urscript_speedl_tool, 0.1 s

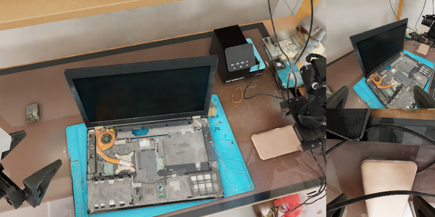R 360 734 326, -1 100 6, 27 6 -96, 94. L -232 507 186, 58 27 77, 80 -3 -60, 94. Camera 768, 0 88 48, 100 0 0

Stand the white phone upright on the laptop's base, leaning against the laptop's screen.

speedl(in_tool([0.000, 0.016, 0.042, -0.10, -0.01, 0.03]), a=5) # right
rq_move(0) # right
speedl(in_tool([-0.014, -0.004, -0.004, 0.02, -0.03, -0.04]), a=5) # left
rq_move(0) # left
